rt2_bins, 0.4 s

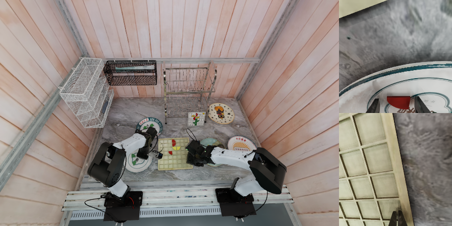R 193 -84 17, 21 22 -95, -20 -94 -26, 1. L 241 212 19, 4 14 -99, -96 29 0, 38. Camera -107 68 892, 62 -3 -78, -3 -100 1

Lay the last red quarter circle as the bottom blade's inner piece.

0 128 128 128 128 128 128 250 128 129 128 128 129 128 217
